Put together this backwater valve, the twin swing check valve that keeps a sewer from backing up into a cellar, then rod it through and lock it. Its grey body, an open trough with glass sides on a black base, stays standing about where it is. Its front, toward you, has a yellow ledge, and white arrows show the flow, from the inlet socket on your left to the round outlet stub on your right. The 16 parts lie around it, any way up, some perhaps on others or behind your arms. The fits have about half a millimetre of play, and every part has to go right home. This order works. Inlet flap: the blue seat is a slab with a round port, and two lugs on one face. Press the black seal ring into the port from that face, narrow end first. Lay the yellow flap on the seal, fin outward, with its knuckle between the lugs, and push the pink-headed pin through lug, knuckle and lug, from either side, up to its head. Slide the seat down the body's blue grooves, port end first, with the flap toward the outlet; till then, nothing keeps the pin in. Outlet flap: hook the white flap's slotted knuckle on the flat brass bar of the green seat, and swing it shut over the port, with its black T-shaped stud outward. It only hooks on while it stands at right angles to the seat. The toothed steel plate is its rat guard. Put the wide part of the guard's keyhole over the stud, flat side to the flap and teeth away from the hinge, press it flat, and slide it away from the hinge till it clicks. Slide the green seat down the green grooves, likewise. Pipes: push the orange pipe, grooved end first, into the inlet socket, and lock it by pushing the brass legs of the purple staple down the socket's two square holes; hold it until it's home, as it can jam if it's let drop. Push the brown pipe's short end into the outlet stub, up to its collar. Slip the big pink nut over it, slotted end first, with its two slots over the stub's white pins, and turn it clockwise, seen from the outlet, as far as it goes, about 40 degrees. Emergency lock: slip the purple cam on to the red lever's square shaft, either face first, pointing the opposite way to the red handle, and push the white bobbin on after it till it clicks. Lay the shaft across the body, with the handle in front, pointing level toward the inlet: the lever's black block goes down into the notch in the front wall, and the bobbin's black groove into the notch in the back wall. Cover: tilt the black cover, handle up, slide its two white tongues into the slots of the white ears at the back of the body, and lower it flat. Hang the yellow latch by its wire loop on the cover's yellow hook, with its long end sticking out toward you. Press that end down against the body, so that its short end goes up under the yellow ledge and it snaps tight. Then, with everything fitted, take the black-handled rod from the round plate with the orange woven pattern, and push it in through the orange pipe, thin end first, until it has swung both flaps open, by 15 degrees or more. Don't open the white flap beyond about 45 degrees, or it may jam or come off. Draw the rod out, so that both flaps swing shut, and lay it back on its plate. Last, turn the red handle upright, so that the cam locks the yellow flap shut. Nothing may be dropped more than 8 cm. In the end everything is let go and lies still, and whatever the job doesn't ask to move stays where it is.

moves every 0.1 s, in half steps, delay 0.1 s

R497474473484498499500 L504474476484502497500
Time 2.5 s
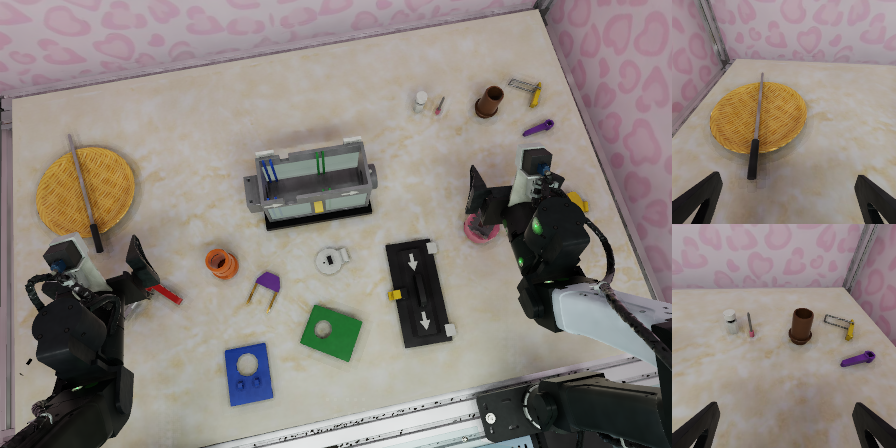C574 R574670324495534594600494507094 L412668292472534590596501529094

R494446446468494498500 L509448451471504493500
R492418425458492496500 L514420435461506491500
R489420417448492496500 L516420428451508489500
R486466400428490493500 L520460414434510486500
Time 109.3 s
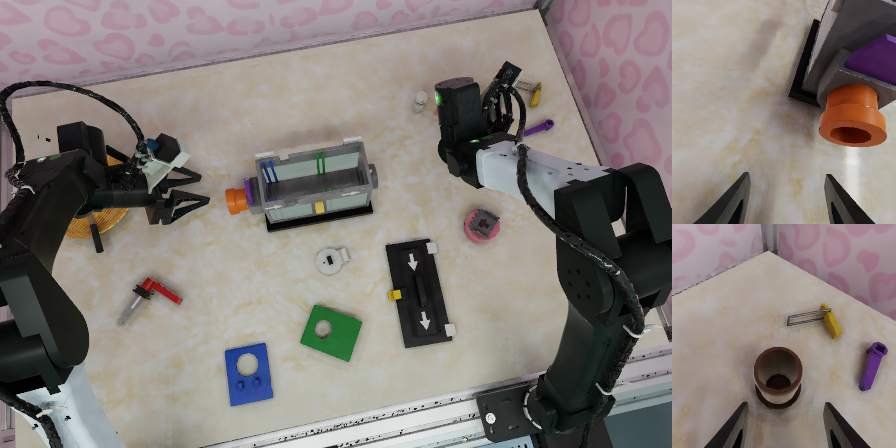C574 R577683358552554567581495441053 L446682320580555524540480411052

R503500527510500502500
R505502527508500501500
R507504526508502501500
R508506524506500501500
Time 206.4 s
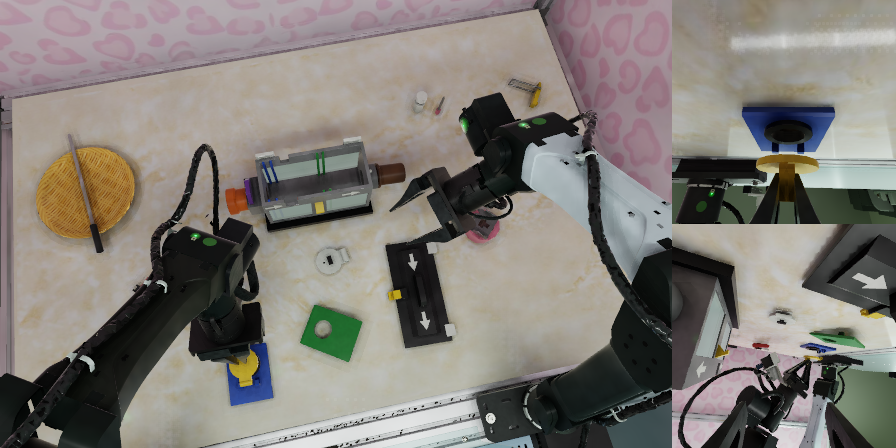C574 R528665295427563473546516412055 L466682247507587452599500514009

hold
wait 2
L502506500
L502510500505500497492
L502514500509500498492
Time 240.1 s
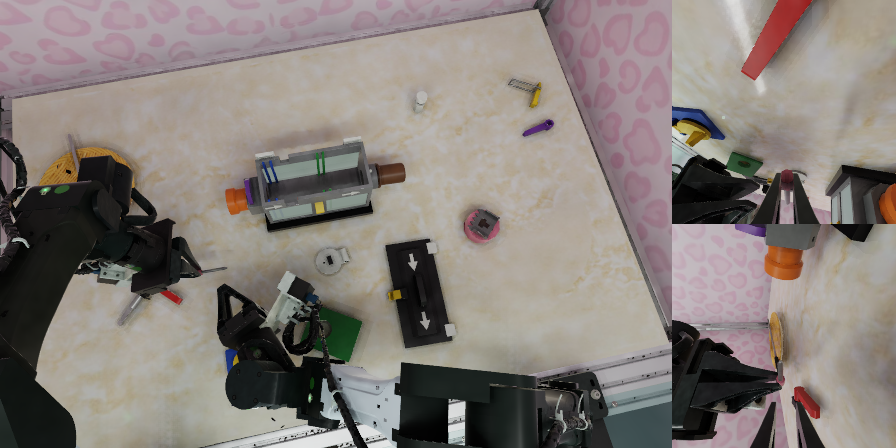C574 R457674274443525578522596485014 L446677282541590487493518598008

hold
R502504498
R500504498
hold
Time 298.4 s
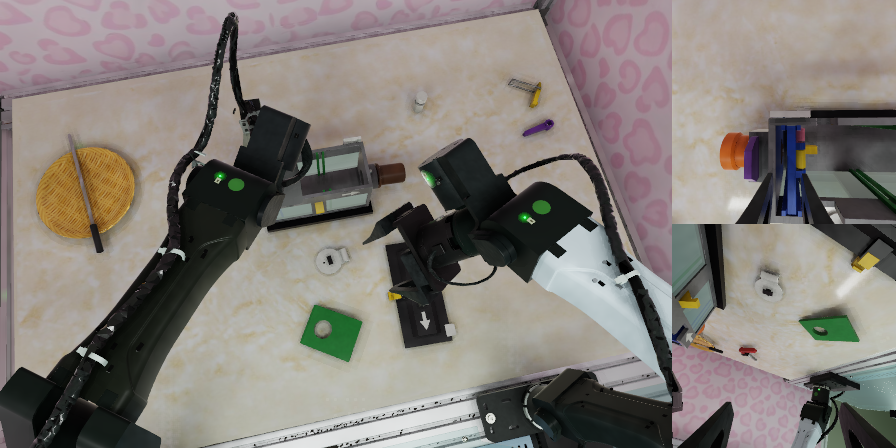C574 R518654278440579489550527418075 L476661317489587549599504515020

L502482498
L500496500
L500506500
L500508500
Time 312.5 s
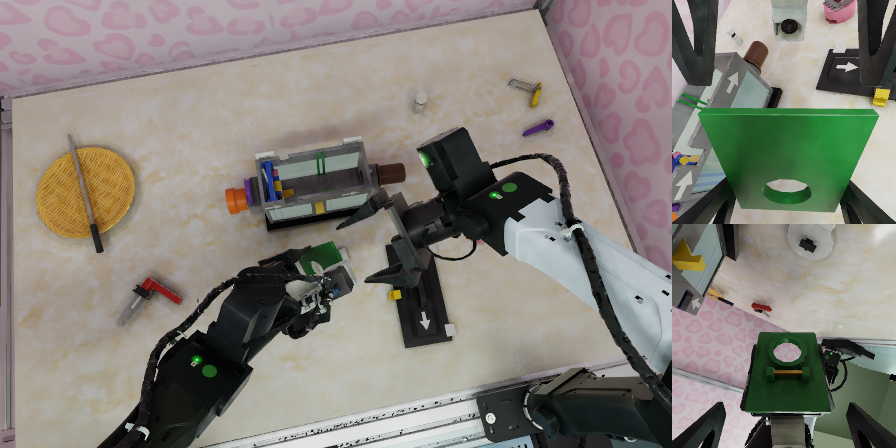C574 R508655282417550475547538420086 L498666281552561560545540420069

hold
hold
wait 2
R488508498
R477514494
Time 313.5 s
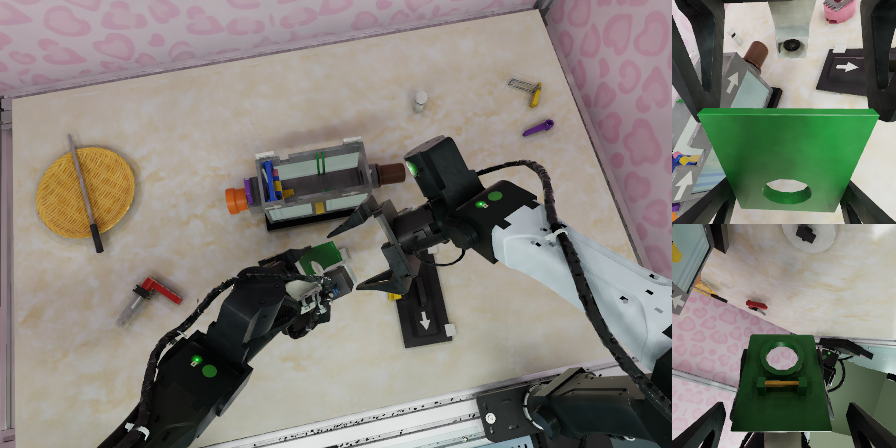C574 R505657280417549473548538421086 L498666281552561560545540420069

R485510503
R487510506
R487510506
R491510506
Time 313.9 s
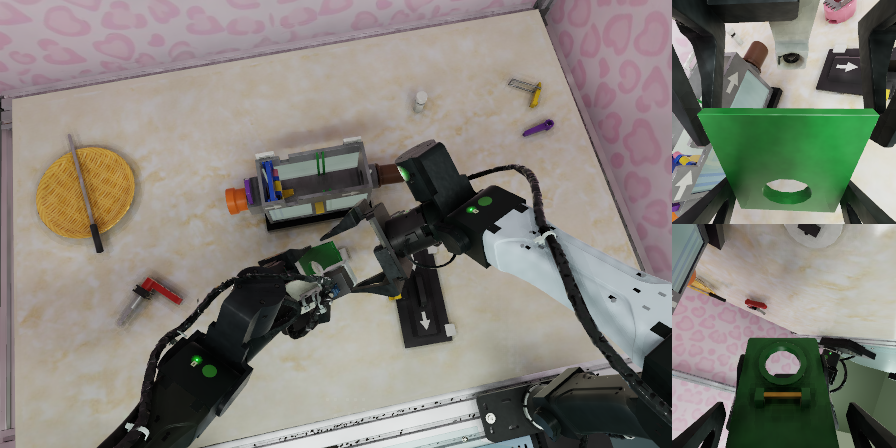C574 R502658279417548472548538421086 L498666281552561560545540420069

R489512506503504496500
R488512508503506496500
R490512508503506496500
R494512509503506494500
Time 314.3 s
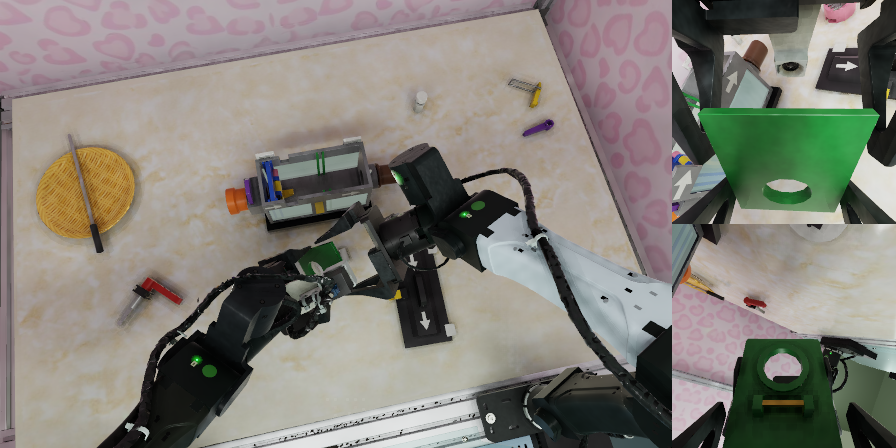C574 R500659278417547471549538421086 L498666281552561560545539420069

R499510514503506494500
R499508514503506494500
R499508514503506494500
R499506514503506494500
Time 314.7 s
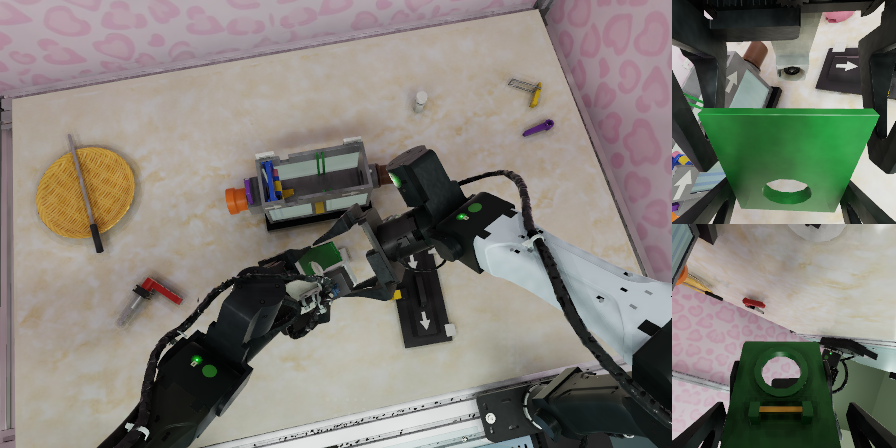C574 R500660278417547471549538421086 L498666281552561560545539420070

R500504512503506496500
R500502510
R499498506
R499498504
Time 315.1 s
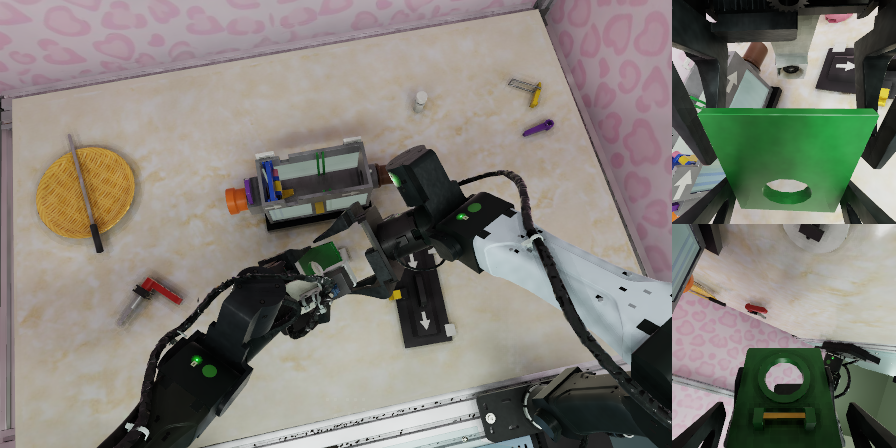C574 R500661279417549474548538420086 L498666281552561560545539420070

hold
hold
hold
R500498500502500500473
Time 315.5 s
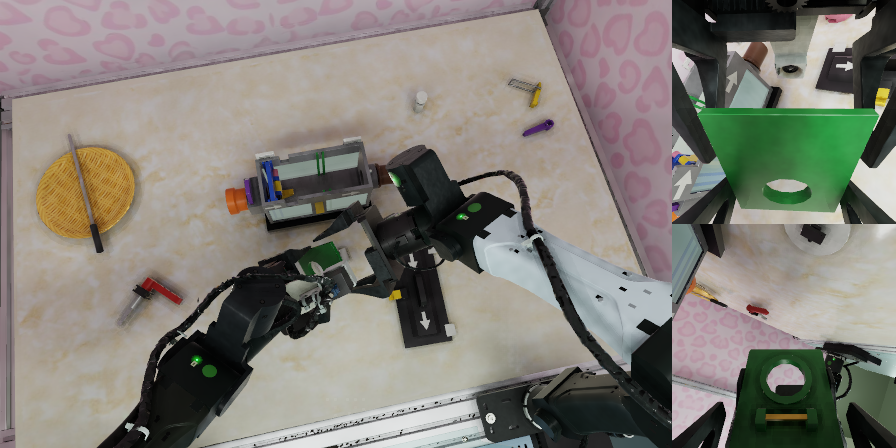C574 R500661279417549474547538420086 L498666281552561560545539420070

R500498500500500500473
R500498500500500500485
R500498500500500500490
R500498500500500500490
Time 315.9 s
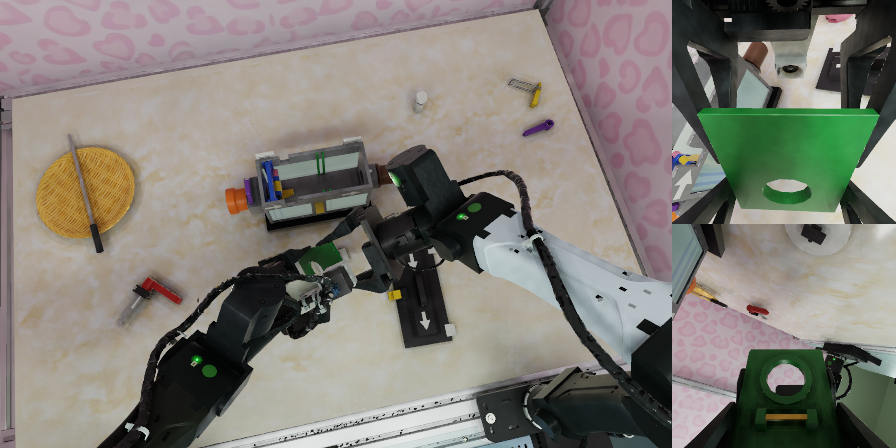C574 R500661279417549474547538420069 L498666281552561560545539420070

R500498500500500500490
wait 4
L500498500500500498514
L500498500500500498510
L500498500500500498506
hold
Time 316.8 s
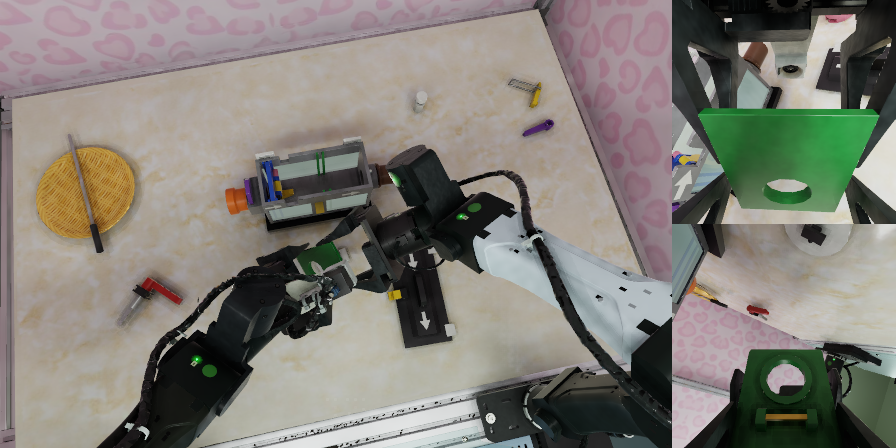C574 R500661279417550474547538420069 L498666281552561560545539420080

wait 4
L495494495
L490488490
L478476478
L466466465
L461472458
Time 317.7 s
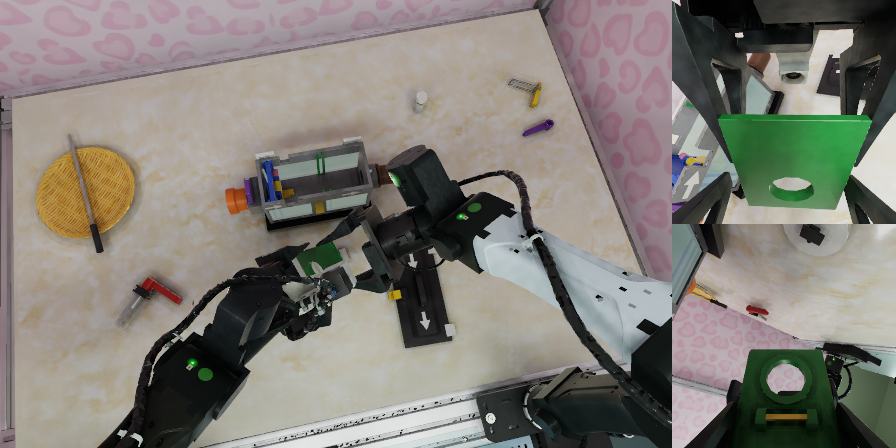C574 R500661279417550474547538420069 L497662280554559561546540421079

L459486456495500505500
L466514463490500508500
L473532471486500510500
L480538476486500510500
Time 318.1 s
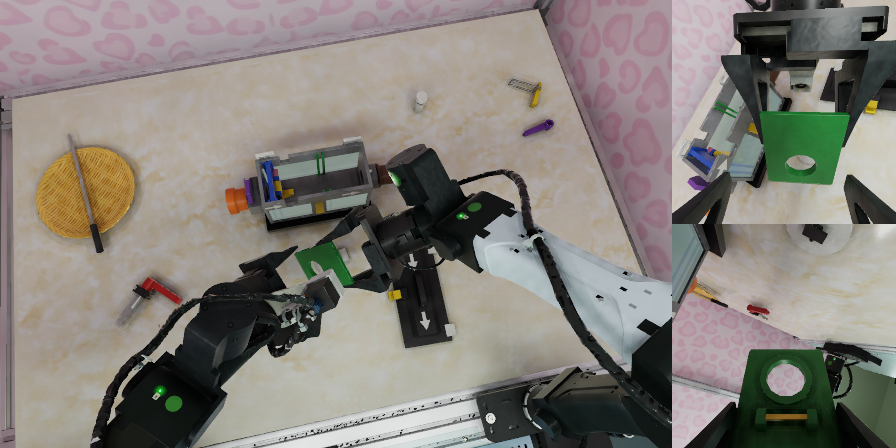C574 R500661279417549474547538420069 L494654277555555563547542422079

L483536481488500510500
L485532483490500508500
L487528483493500507500
L488524486493500505500
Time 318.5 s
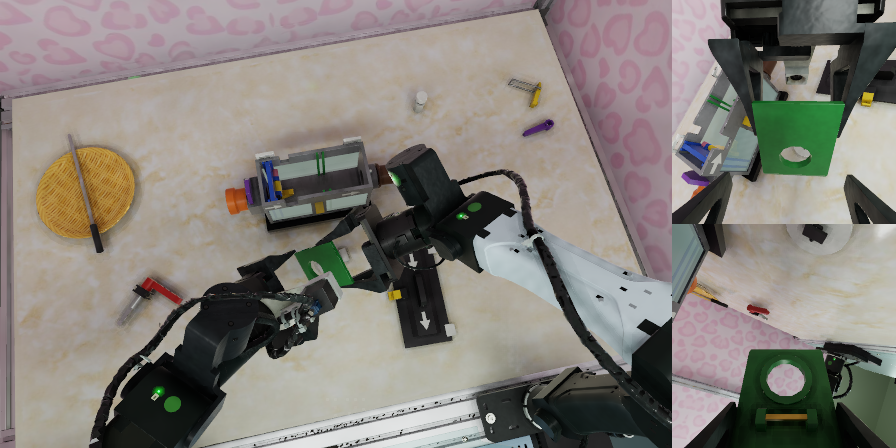C574 R500661279417549474547538420069 L493656276554558561546540421079

L491514492
L496502497
hold
L500496500
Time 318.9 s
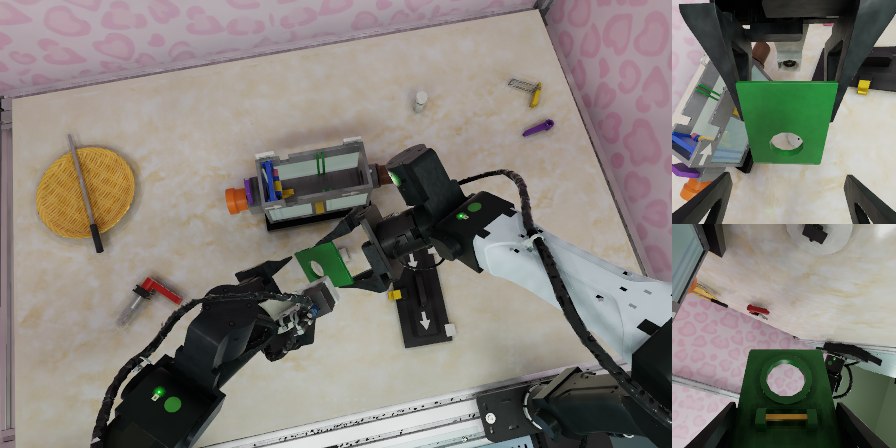C574 R500661279417549474547538420069 L492659274552561559545539420079

hold
hold
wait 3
L471492505498488502500
L442484507494478501500
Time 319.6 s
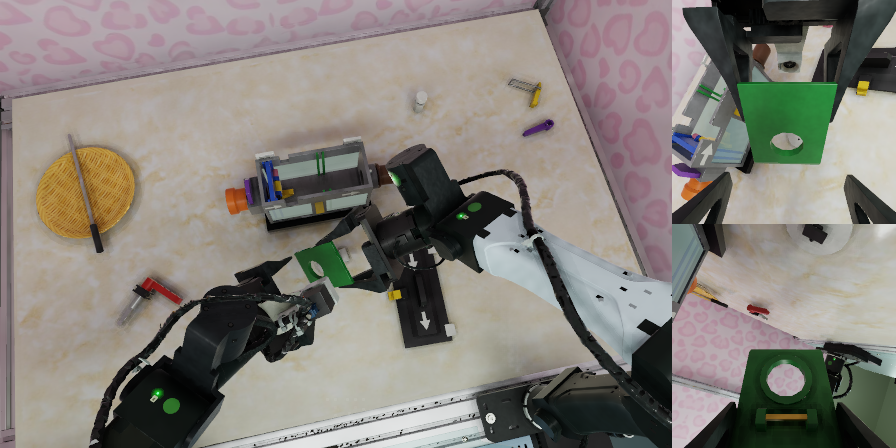C574 R500661279417549474547538420069 L492659274553561559546539420079

L423478510489472502500
R499488494508496501490 L415478509486468501500
R498476489516494501490 L415480509484466501500
R496466487522492502490 L421472512484466501500
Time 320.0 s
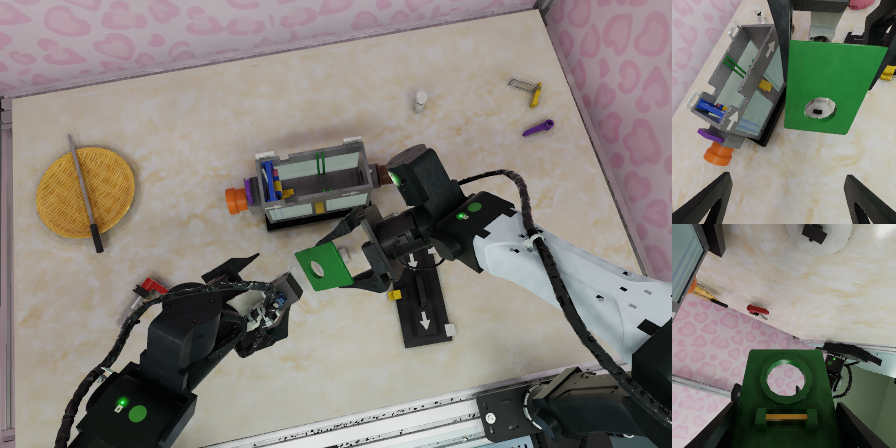C574 R500660279417550474547538421069 L479656276544564564555537425079

R495466485530488504490 L421464512486466499500
R494474487534486504490 L419464511486464499500
R494482491536486503490 L419468509486466499500
R492486486540486503490 L417470509484466501500
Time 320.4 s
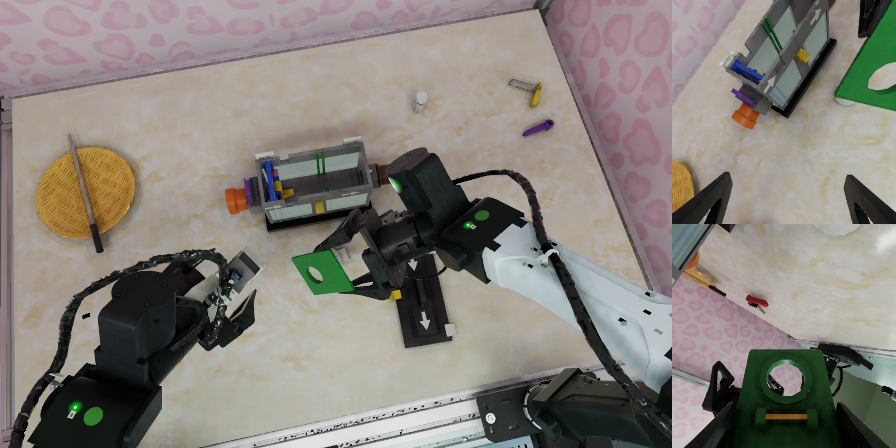C574 R499656276418551476551548428069 L466653278532568566568532434079

R491486482544484502490 L417468509484466501500
R493490484540486503490 L436472506486472499500
R493494480542486504490 L444480504488474500500
R492500478546484503490 L449486503486476499500
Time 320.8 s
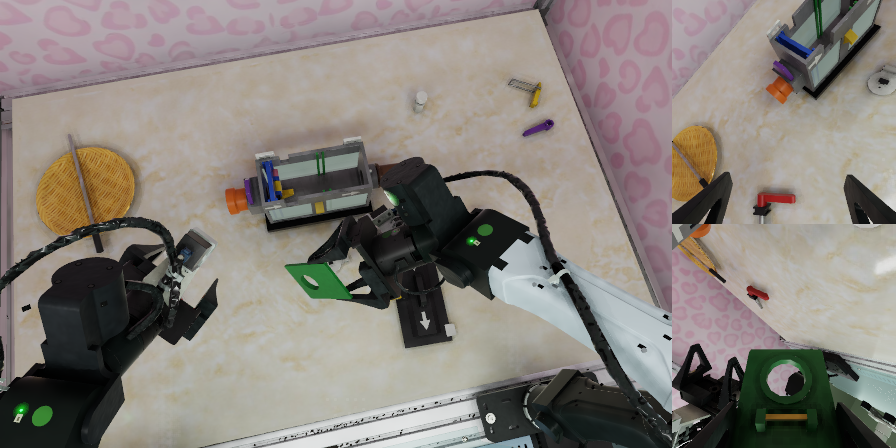C574 R498654273419554478555560442069 L453648280521571567577530444079

R487500469554482504490 L461490503488482500500
R482494468560482507490 L479488506492488501500
R482494474561482509490 L493492503496494499500
R481494484561482509490 L497494504
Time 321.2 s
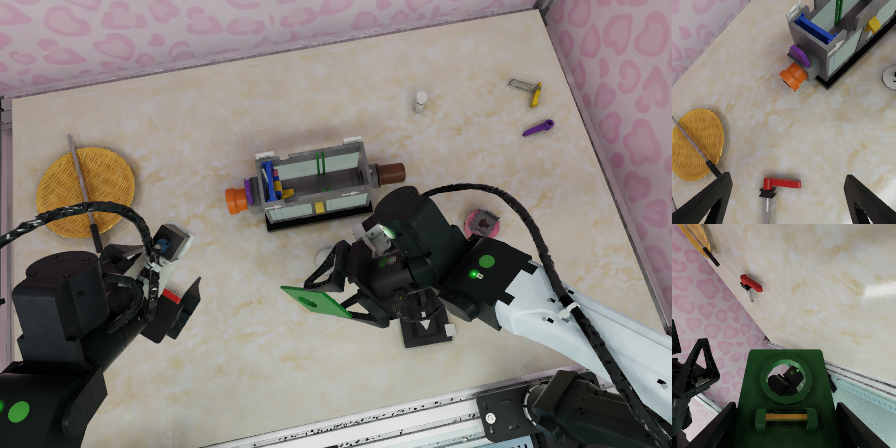C574 R497655265421558482560570462069 L448647279516575565581527448079

R481494492561484509490 L497492506
R481494494563484510490 L497492506
R482492497563484510490 L497492507
R480488500563482512490 L497492506
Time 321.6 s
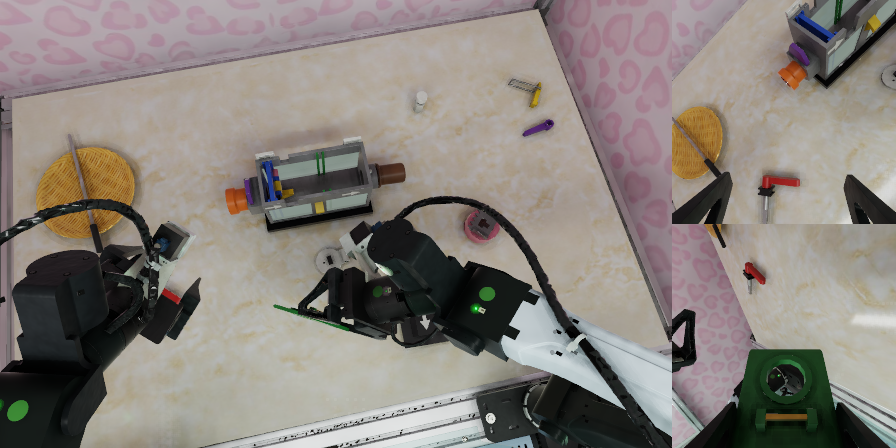C574 R495656260421561488562577487069 L448647279516575564582526449079

R479486504563482512490 L497496504
R479488504565482512490
R481486505565482512490
R480484509565484512490
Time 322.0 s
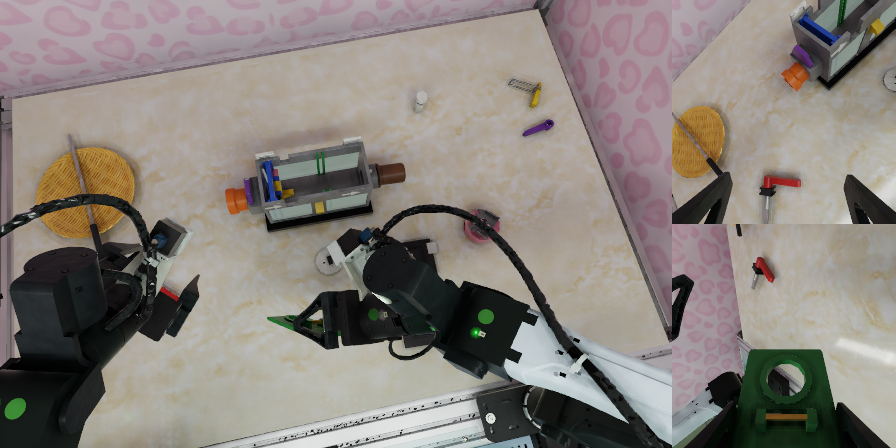C574 R494656257421561494560579514069 L448647280515575564582526450079

R479480514565486512490
R479480516565486510490
R478480518565486510490
R480480521565486510490
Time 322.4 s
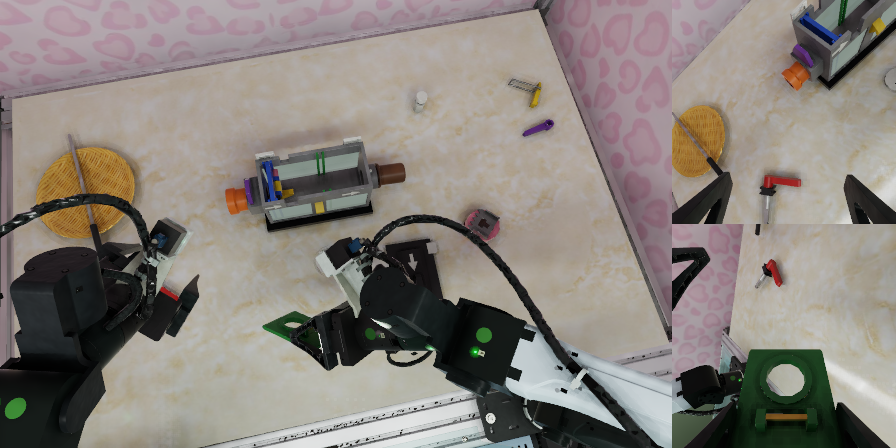C574 R493657256421561502557572539069 L448647280515575564582526450079

R480478523565486510490
R479476525565486510490
R478474529567486512490
R478474530567486512490
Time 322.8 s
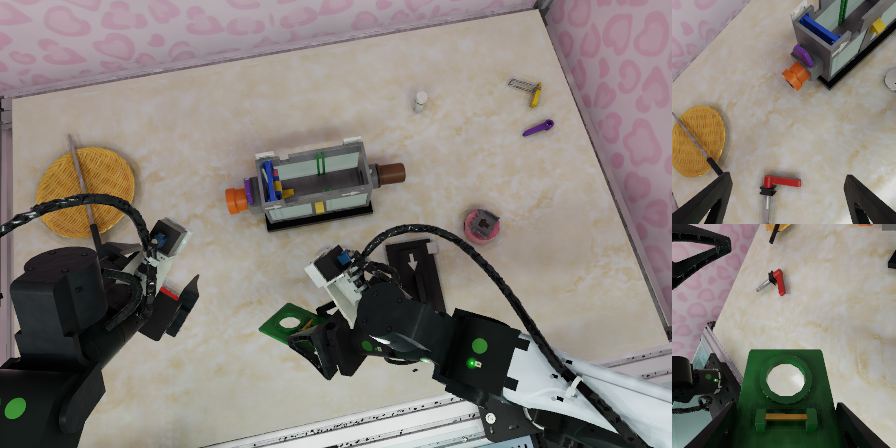C574 R491658257420559511552559562069 L448647280515575564582526450079

R478478530565488510490
R476480530565486510490
R476486530565486510490
R476494530563486510490
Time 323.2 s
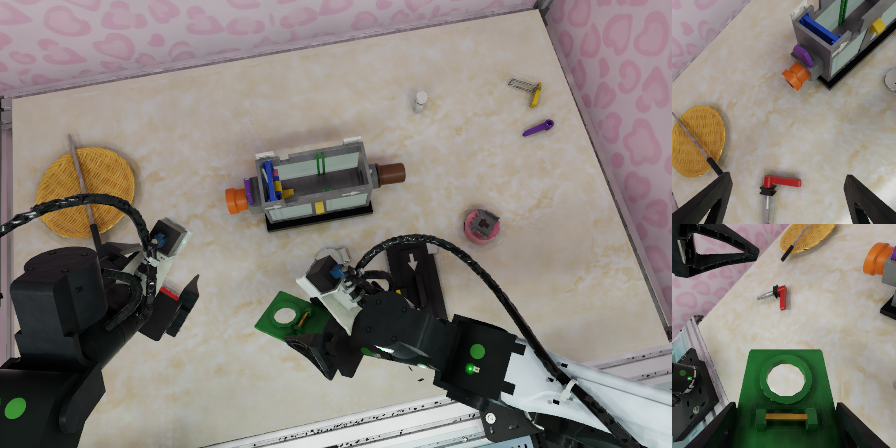C574 R490657260418554519544540580069 L448647280515575564582526450079

R477498526564486508490
R477496524565486510490
R477506526561488511490
R478516529557490513490
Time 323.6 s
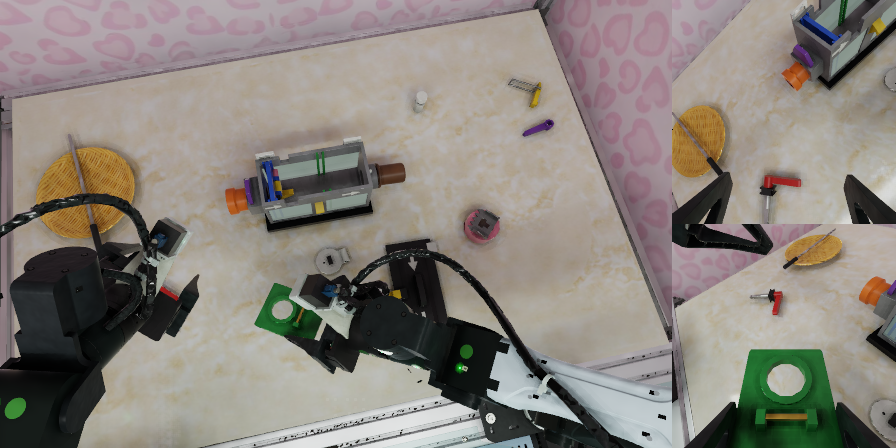C574 R489661262416549524537517591069 L448647280515575564582526450079

R479534525542494514490
R481542523530498516490
R482544521521502518490
R482516521517504519490
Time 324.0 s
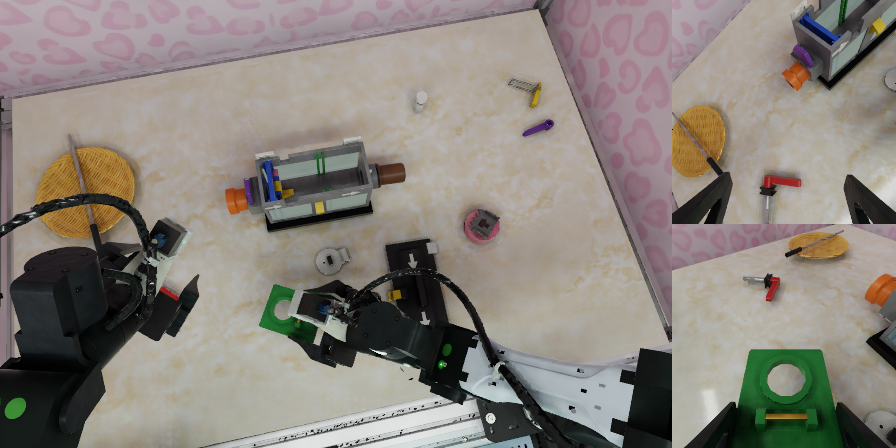C574 R488674263416548526531503595069 L448647280515575564582526450079

R482514521514504521490
R482510521514504523490
R487524518511504518490
R491518515509504516490
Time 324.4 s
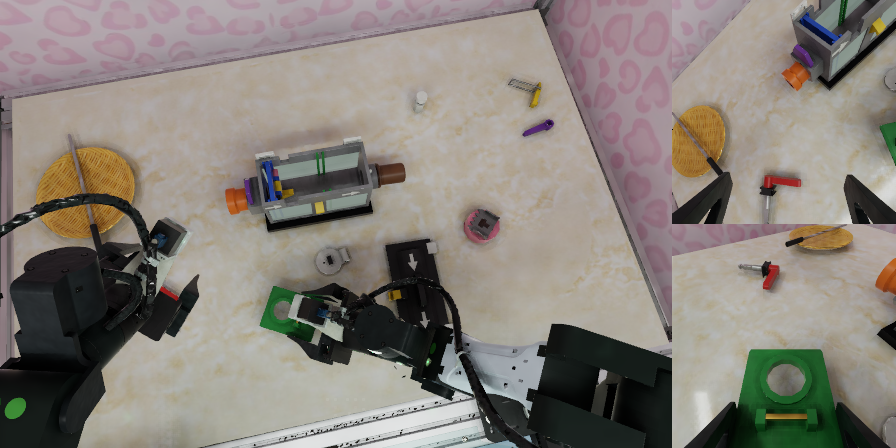C574 R487683264415546527530501595069 L448647280515575564582526450079

R489504516511504518490
R488496518511506518490
R491500517509506516490
R493496515508506514490
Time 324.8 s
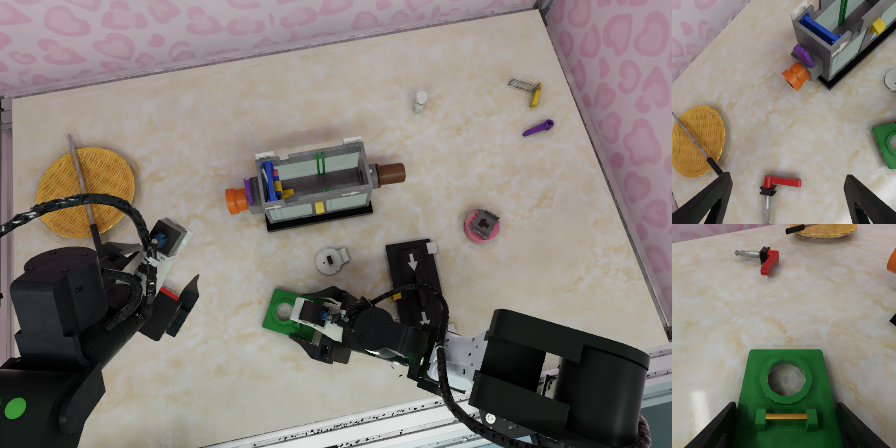C574 R487689264415545527530500595069 L448647280515575564582526450079

R493494515508504514490
R495494515508504514490
R495500513508504512490
R495496513506506511490
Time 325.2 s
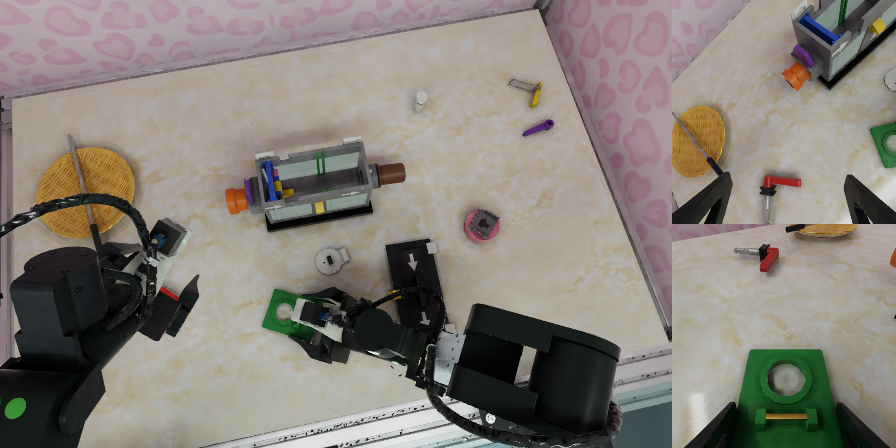C574 R486691264414543527530500595069 L448647280515575564582526450079

R497498514506506509490
R499502514505506507490
R499502514503506507490
R500500512503504505490
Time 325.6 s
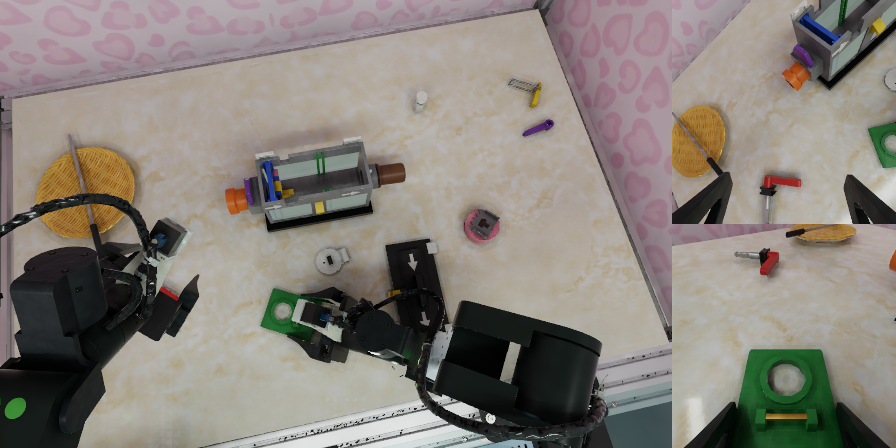C574 R486692264413541528530500595069 L448647280515575564582526450079

R500500512503504505490
R502500513504506503490
R502500513504506503490
R502500513504506503490
R500500510
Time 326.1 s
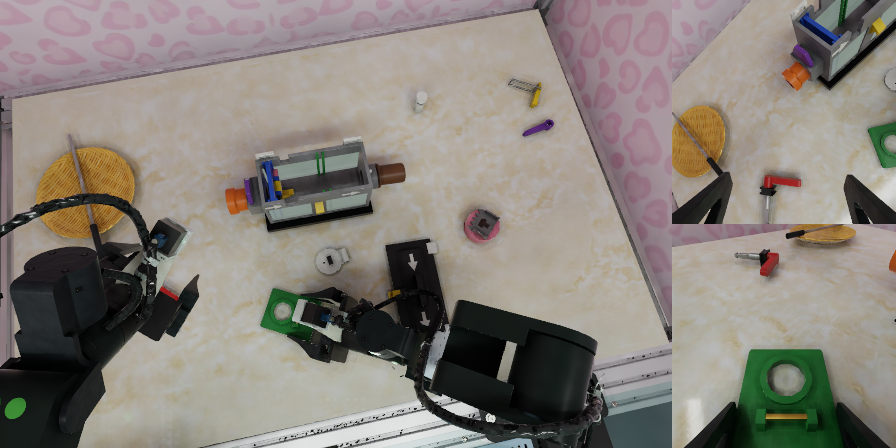C574 R486692264413540528530500595069 L448647280515575564582526450079

R500500510
R501498508
R501498506
R499498504
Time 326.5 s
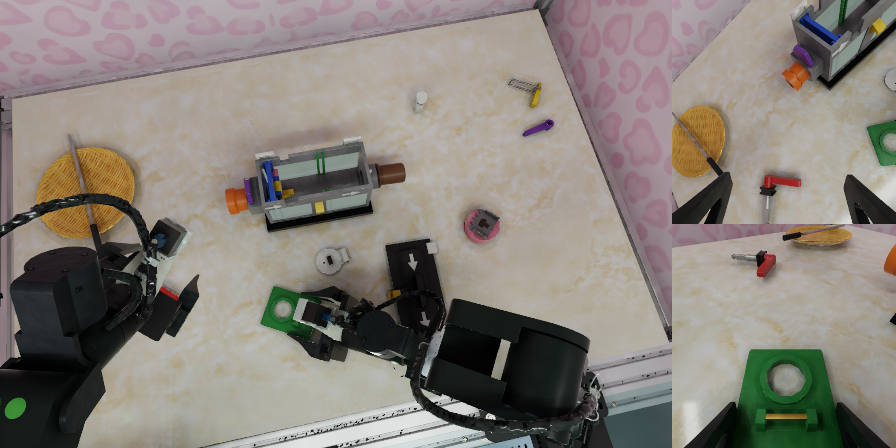C574 R486692265413539530532499595069 L448647280515575564582526450079

hold
hold
hold
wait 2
R500498500500500500514
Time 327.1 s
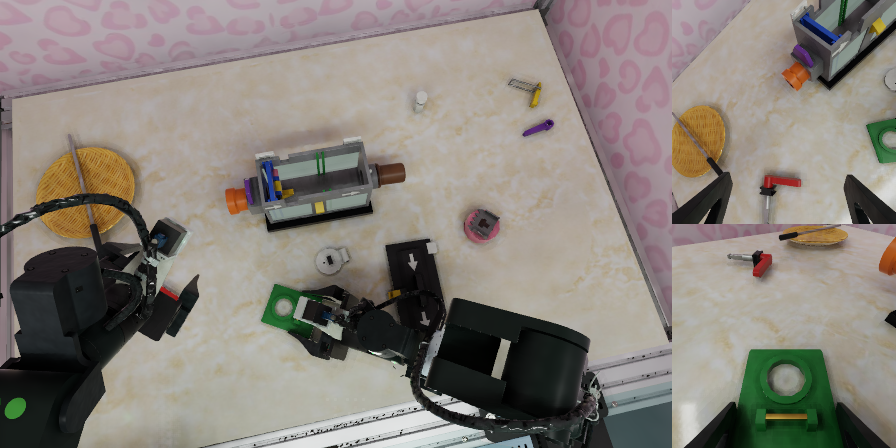C574 R486692266413539531533498594069 L448647280515575564582526450079

R504500503500500500510
R504500503500500500506
hold
hold
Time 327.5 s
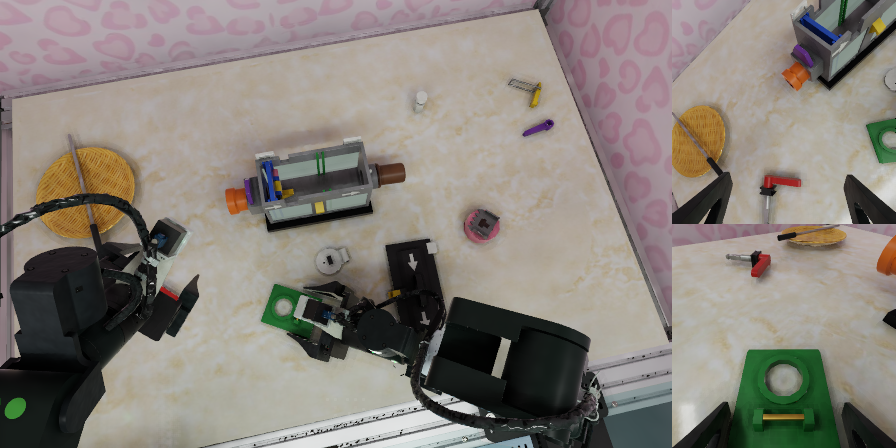C574 R486692266413539531533498594079 L448647280515575564582526450079

hold
R507498495
R514494492
R525490488
R531482485
R533480486
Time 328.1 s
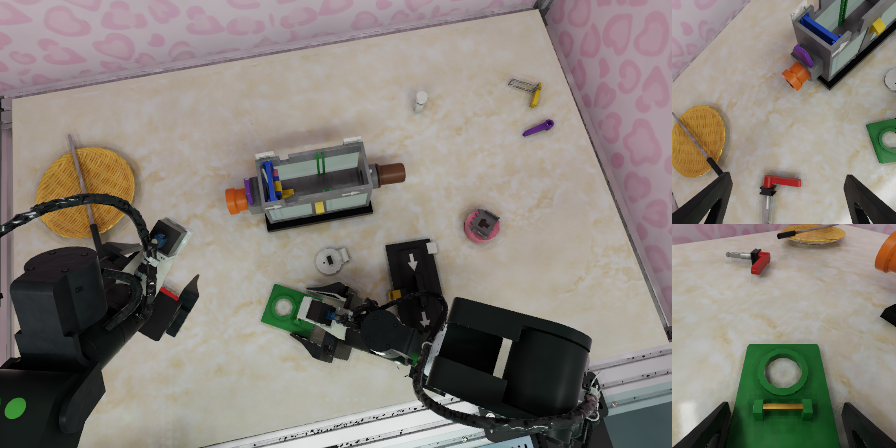C574 R488692266414540531533498594079 L448647280515575564582526450079

R520480490
R516478493
R513478494
R516476493
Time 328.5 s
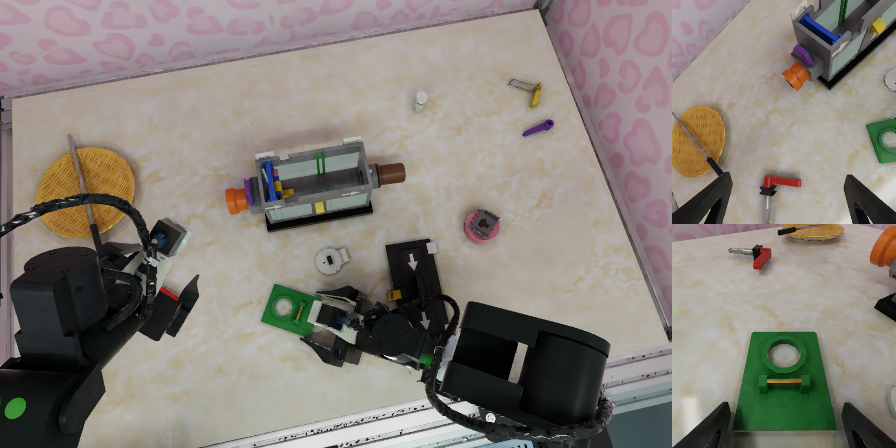C574 R492691264414541531533498594079 L448647280515575564582526450079

R516476493
R516478493
R516478493
R511482494
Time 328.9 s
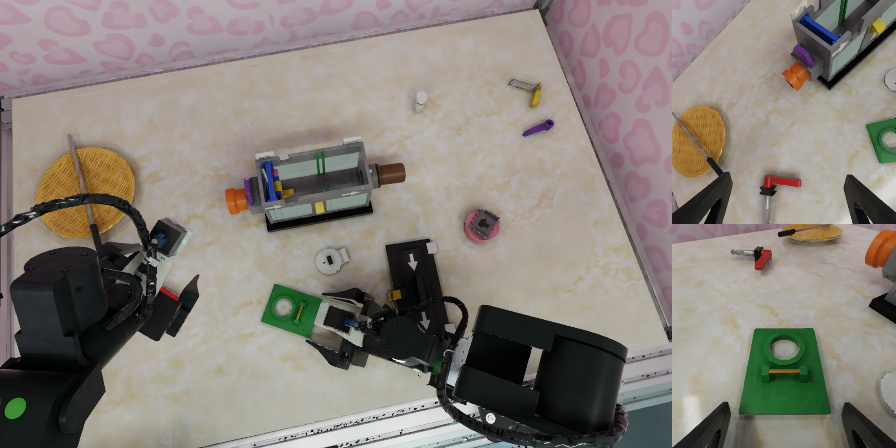C574 R495690263414541531533498594079 L448647280515575564582526450079

R505482495
R503484496
R500484498
R500486498
R502486498
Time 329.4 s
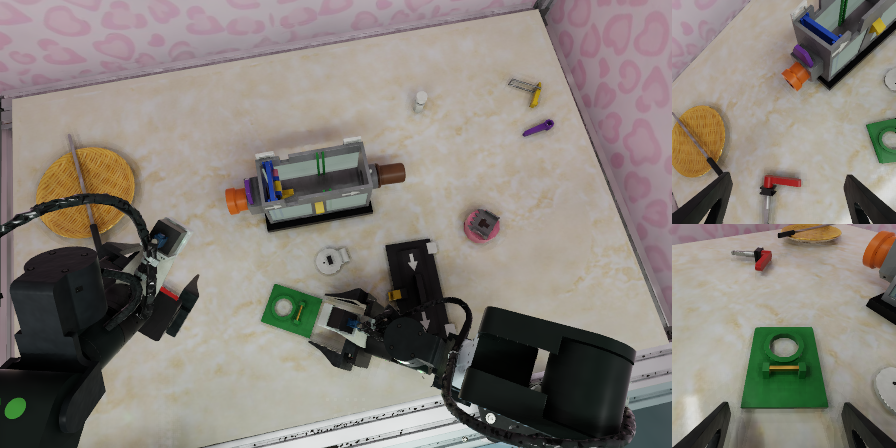C574 R495689263414540531534498594079 L448647280515575564582526450079

R500488498
R500492498
R498496498
hold
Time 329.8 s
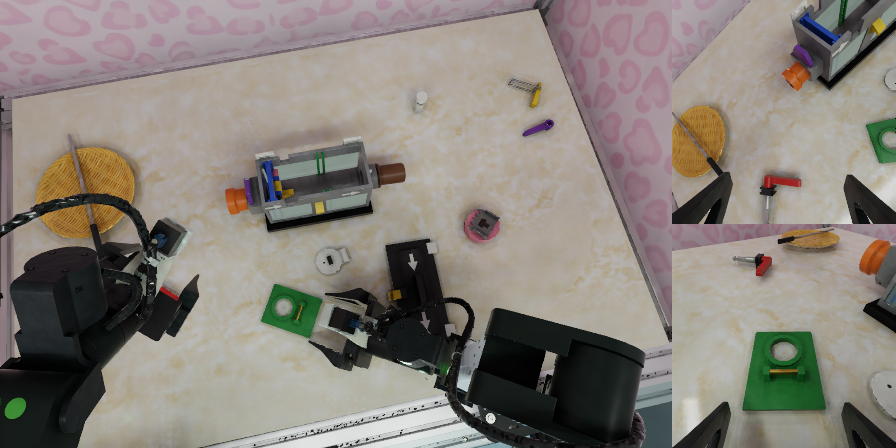C574 R496688263414539532534498594079 L448647280515575564582526450079

hold
R499476506498494487485 L474492487496488499500
R500450512499488473485 L448482474493476497500
R499450514499490473492 L446482472491474496500
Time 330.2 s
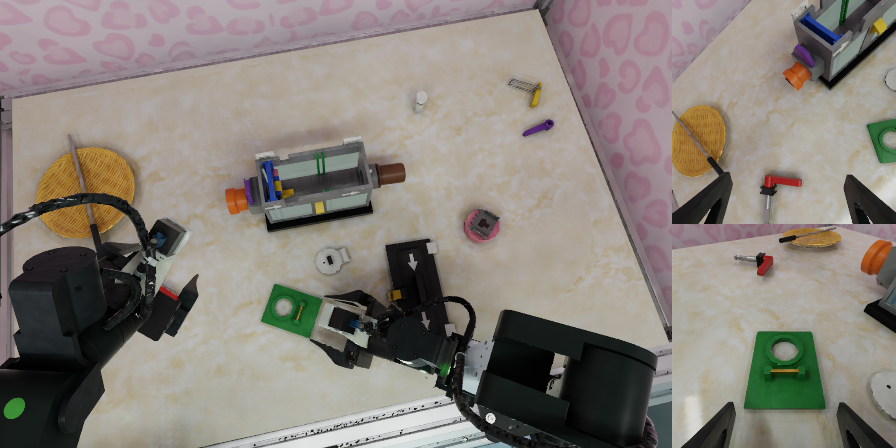C574 R496687263414540531533498594072 L447646280515575564583526450079

R504466511496486458500 L440478462489470496500
R518508501488484435500 L439482454485468495500
R525530497487486439500 L451492458485472495500
R525504498489486441500 L457494459485476495500
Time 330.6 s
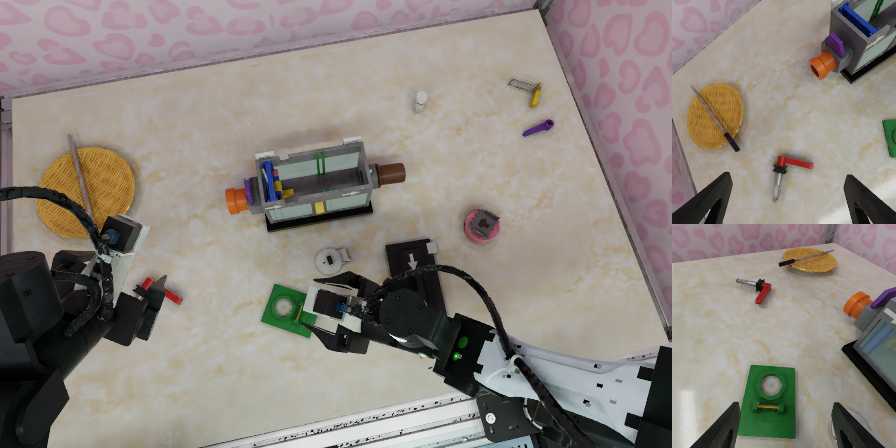C574 R492668268415545529528491596065 L436641277506576564590524463079

R529502497488484435500 L461498460485478495500
R527506497488488447500 L466500465487480495500
R527482499491486450500 L483502472491488496500
R533482496491484441500 L496506479493494497500
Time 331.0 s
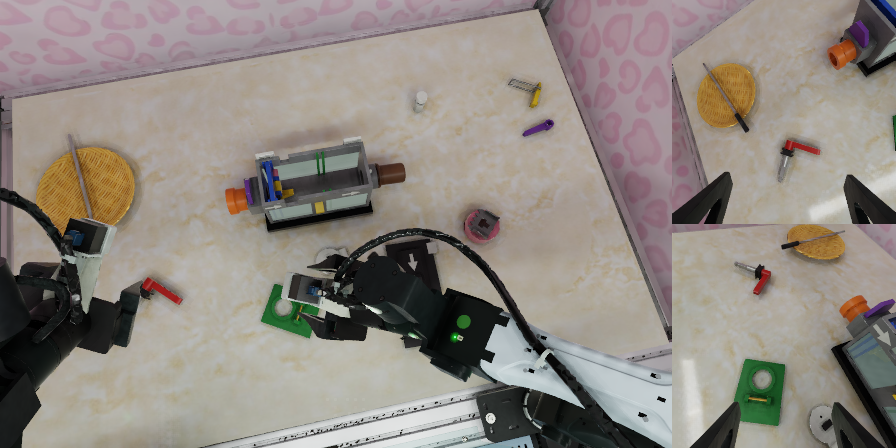C574 R492662271424561524520486597065 L431640275501579562593521471079

R530472504491482437500 L497506481494494499500
R527474509492482435500 L497504483494494499500
R540514505489482427500 L497504483494494499500
R548540503488484421500 L496504487
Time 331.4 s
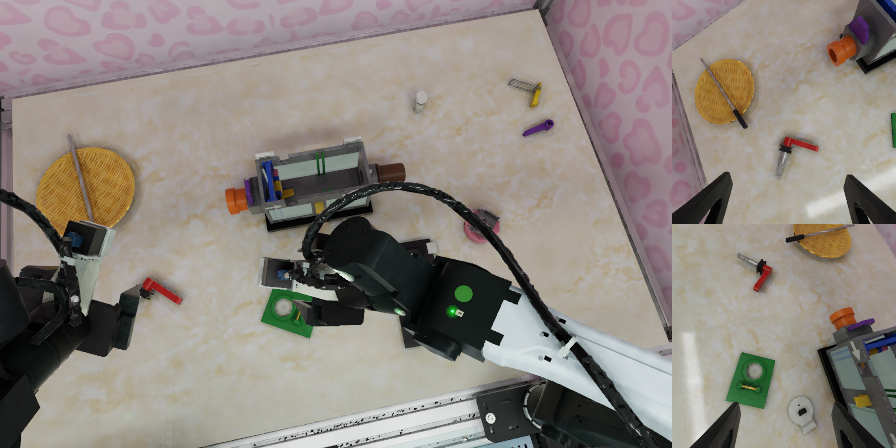C574 R490649275435573520509482598065 L431640273501580560594520472079

R550552503490484421500 L498502491
R551554501492484423500 L497500495
R550562503494482426500
R550568505493482428500
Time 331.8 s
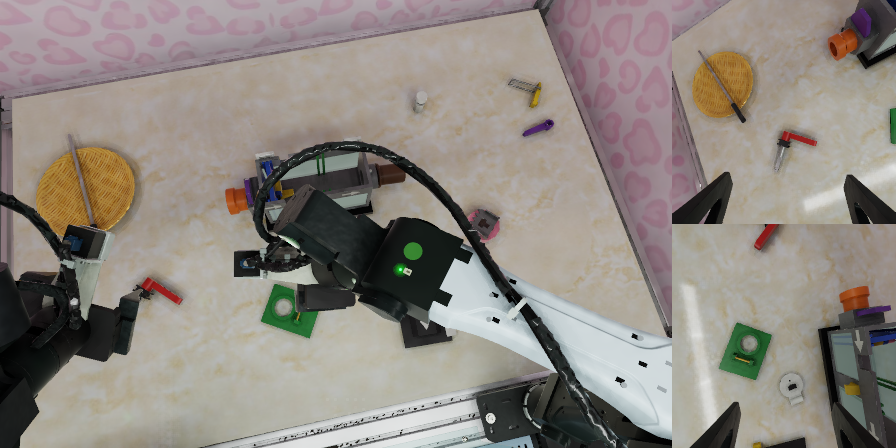C574 R491652279457589514496482598065 L430641272500581558594519473079

R550578507493482428500
R549584509495482428500
R549588509495482428500
R547586509497482430500
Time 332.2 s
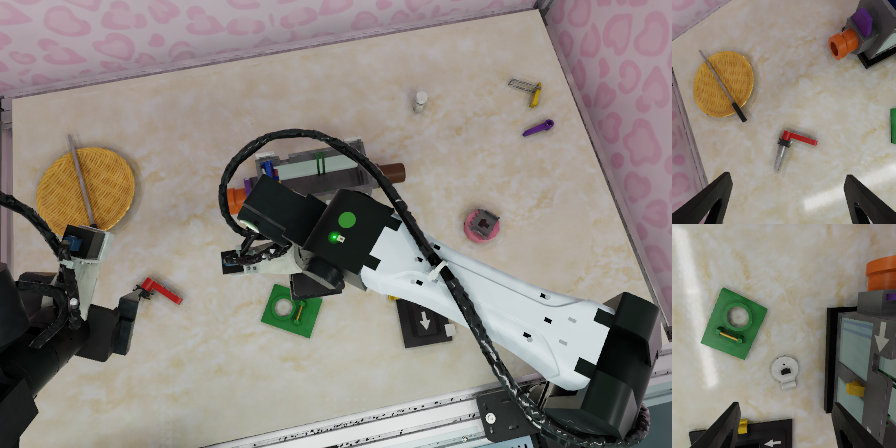C574 R492661283481598512485485598065 L430641272500581559594519473079

R545562498496484444500
R544554494496486446500
R542544492497486451500
R538544495497486453500
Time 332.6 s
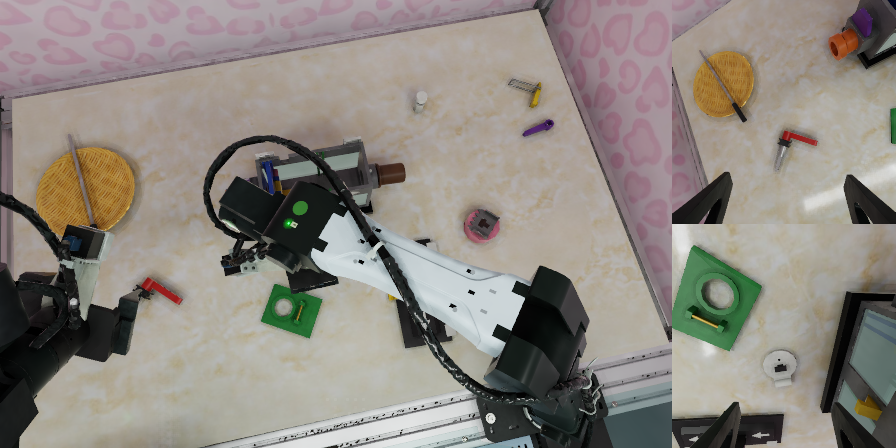C574 R493670287500599512477489597065 L430641272500581559594519473079

R543544490494488454500
R545538488494490456500
R541530487495490460500
R539526485495490462500
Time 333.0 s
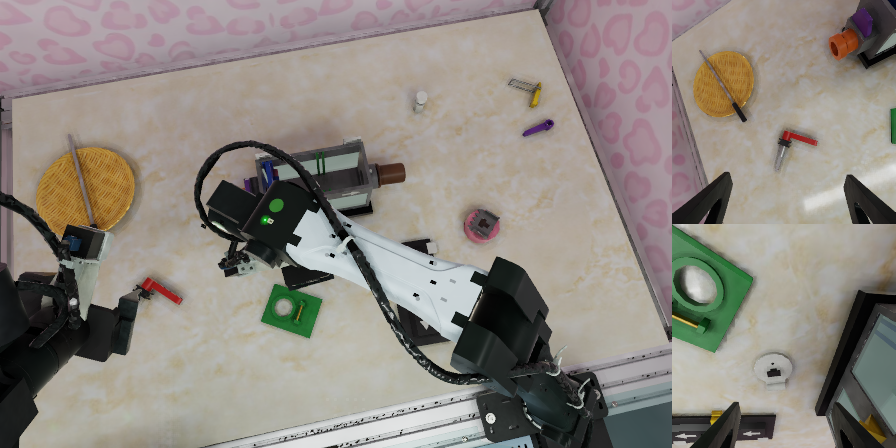C574 R494676289510599513472491596065 L430641272500581559594519473079

R539526485495490462500
R539528485493490462500
R539530485493492462500
R540524481492492464500
